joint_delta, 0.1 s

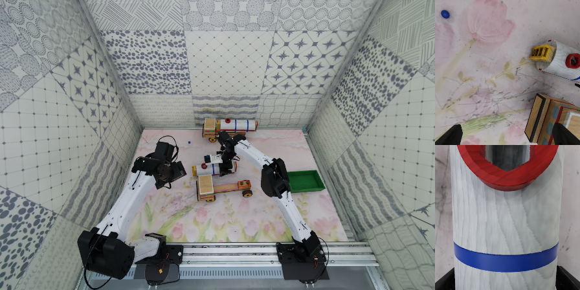R joints 34 146 134 -68 -17 -63, 413 38 39, -3 34 -94, 99 13 2, 87. L joints -13 71 68 -64 -3 -39, 275 252 188, 37 -6 -93, 41 -89 22, 86. Camera -112 59 894, 63 -1 -78, -1 -100 0

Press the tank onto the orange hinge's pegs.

R500499489506498513501 L500500500500500500501
